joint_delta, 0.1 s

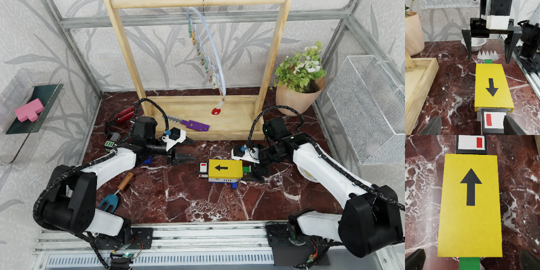R joints 19 71 49 -49 -34 -63, 212 -133 132, 7 62 -78, 100 -6 5, 92. L joints -18 83 42 5 67 36, 257 52 180, 0 -97 -24, -100 1 -3, 59. Camera -145 2 867, 56 1 -83, -2 -100 -3

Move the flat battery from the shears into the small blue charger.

R502500505490501495499 L486481457467483552501
